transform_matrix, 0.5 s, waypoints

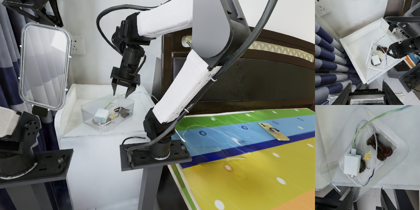R 206 -70 211, 26 19 -95, -7 -97 -21, 39. L 150 109 428, 62 -36 -70, -50 -87 0, 45. Camera -320 -37 440, 84 -30 -45, -27 -95 14
right matrix: 0.963 -0.067 0.259 0.206 -0.119 -0.975 0.189 -0.070 0.240 -0.213 -0.947 0.211; gripper: 0.039
left matrix: 0.607 -0.499 0.619 0.150 -0.347 -0.867 -0.359 0.109 0.715 0.003 -0.699 0.428; gripper: 0.045

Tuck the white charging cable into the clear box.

right matrix: 0.949 0.049 0.313 0.203 -0.002 -0.987 0.159 -0.135 0.317 -0.151 -0.936 0.209; gripper: 0.038
left matrix: 0.607 -0.499 0.618 0.150 -0.347 -0.867 -0.359 0.109 0.715 0.003 -0.699 0.428; gripper: 0.027
